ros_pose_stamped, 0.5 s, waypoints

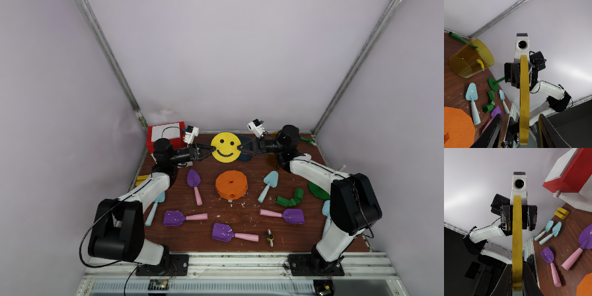R 365 -8 305, -8 100 1, 50 5 -86, 7. L 357 105 302, 20 -98 5, -49 -5 87, 44. Camera -49 63 800, 64 1 -77, 0 -100 -1
right_pose: {position: {x: 0.3652, y: -0.0081, z: 0.3048}, orientation: {x: -0.671, y: -0.209, z: -0.158, w: 0.693}}
right_gripper: {position: 0.0075}
left_pose: {position: {x: 0.3573, y: 0.1047, z: 0.3018}, orientation: {x: 0.681, y: -0.106, z: 0.252, w: 0.679}}
left_gripper: {position: 0.0441}

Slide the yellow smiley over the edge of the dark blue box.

right_gripper: {position: 0.0000}
left_pose: {position: {x: 0.3564, y: 0.1047, z: 0.3037}, orientation: {x: 0.678, y: -0.110, z: 0.256, w: 0.680}}
left_gripper: {position: 0.0390}
